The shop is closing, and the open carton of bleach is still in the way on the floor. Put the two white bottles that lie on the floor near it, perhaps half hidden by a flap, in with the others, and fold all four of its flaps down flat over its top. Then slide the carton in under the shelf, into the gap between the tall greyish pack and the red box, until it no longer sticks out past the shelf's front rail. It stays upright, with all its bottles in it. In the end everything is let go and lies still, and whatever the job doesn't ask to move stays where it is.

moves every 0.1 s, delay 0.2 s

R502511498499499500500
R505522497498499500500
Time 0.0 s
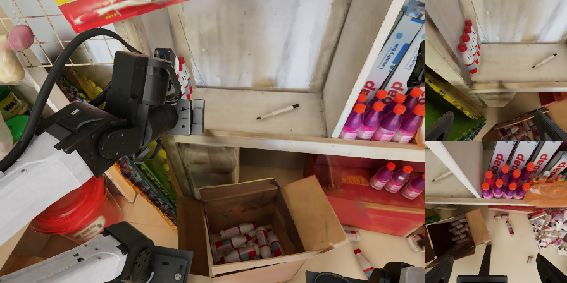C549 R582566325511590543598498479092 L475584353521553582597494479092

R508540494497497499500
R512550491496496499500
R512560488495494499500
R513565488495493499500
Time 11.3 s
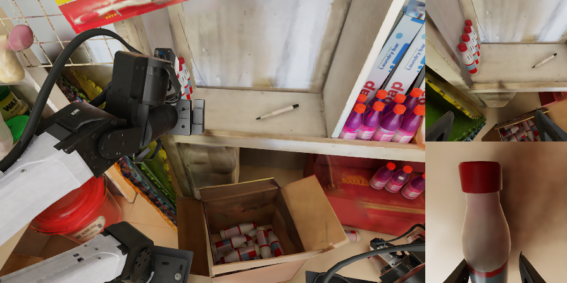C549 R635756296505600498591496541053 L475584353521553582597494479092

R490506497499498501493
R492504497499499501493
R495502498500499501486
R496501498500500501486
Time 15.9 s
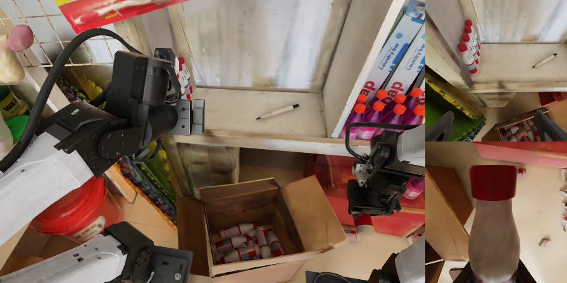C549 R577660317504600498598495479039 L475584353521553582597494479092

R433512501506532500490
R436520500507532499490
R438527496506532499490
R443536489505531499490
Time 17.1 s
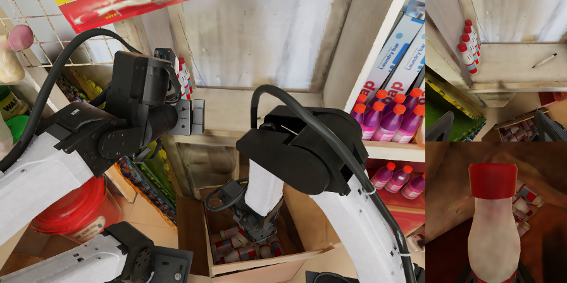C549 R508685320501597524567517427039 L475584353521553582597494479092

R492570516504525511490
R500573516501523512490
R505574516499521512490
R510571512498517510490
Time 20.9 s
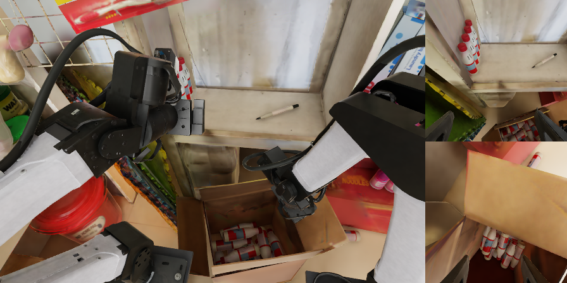C549 R541661329520594529542519411056 L475584353521553582597494479092

R566508519502503505500
R560525510502503507505
R555538504502503508505
R543550497503502509500
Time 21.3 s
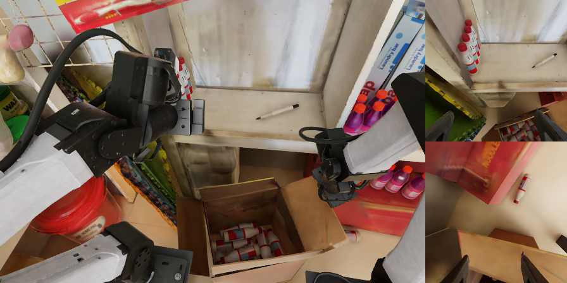C549 R568662336521594528527522406058 L475584353521553582597494479092

R534557492503501509500
R523563486503500509500
R518565484504500509500
R514567485503500509505
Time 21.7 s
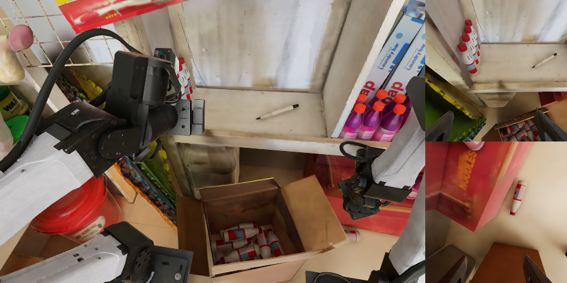C549 R586680334517594529514527405061 L475584353521553582597494479092

R512568487503500508505
R513568495503501508500
R514567499503501508500
R516560507503502507500
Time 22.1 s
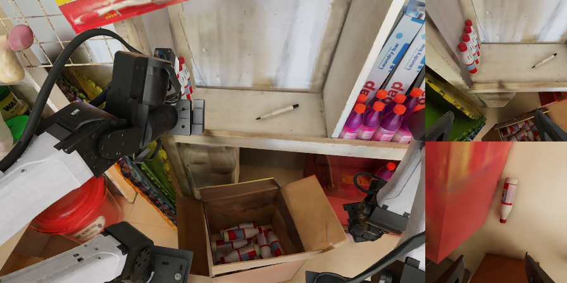C549 R592702327511595529506529404065 L475584353521553582597494479092

R516554512502502506500
R513540514501501505500
R511528515501501504500
R506513511
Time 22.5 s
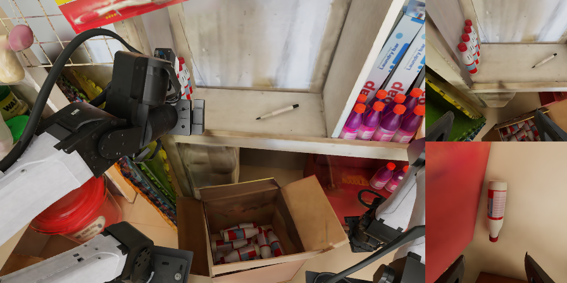C549 R599728327505596528496528404065 L475584353521553582597494479092

R503504508
R499499503
R498499502
R498499502
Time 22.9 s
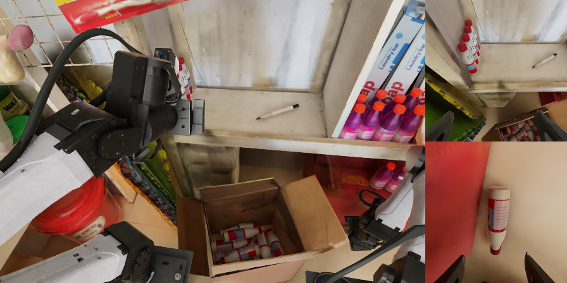C549 R601734329504596528495528404065 L475584353521553582597494479092

R498499502
R499499501
hold
hold
hold
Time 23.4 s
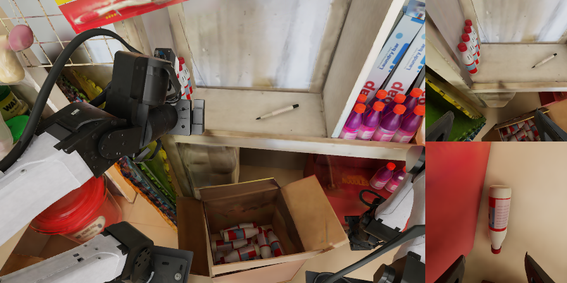C549 R601733330503596528495528404065 L475584353521553582597494479092

hold
R499514503501501500500
R497529505503503500500
R497540508503503500500
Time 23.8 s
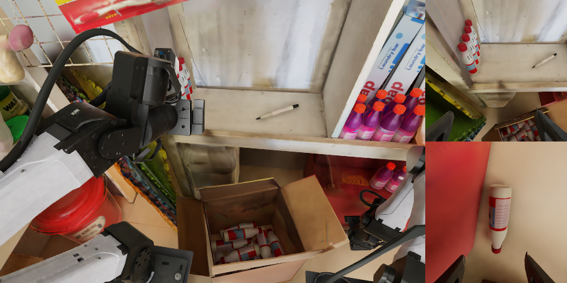C549 R601733330502596529495529404065 L475584353521553582597494479092

R496542509502504501500
R500537515502503500493
R501534519502502499493
R501526516501501499494
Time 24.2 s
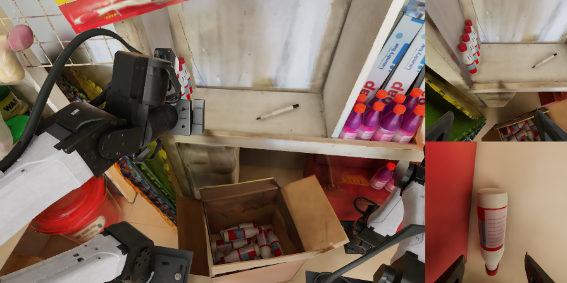C549 R601747331503595530492531405064 L475584353521553582597494479092

R499521511
R499511506500500500493
R500505504500500499494
R499501503
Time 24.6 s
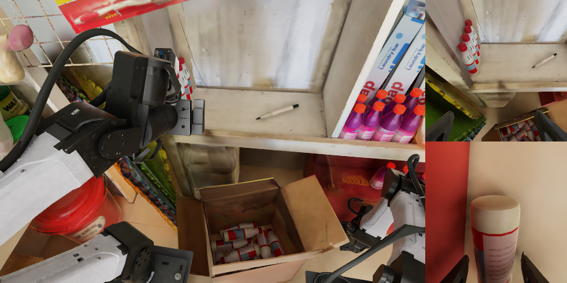C549 R602756335503595532491532406056 L475584353521553582597494479092

R499501503
R498501502
R499501502
R499501501500500500493
R500501501500501500493
